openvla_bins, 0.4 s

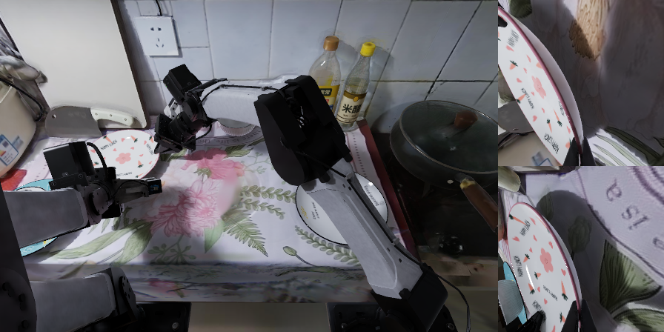R -231 -41 701, -71 45 54, 69 33 64, 4. L -313 49 630, -22 -7 97, 8 99 9, 3. Camera 544, -1 -64 -77

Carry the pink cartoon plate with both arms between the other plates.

135 123 105 127 128 129 0 135 123 105 127 128 127 0
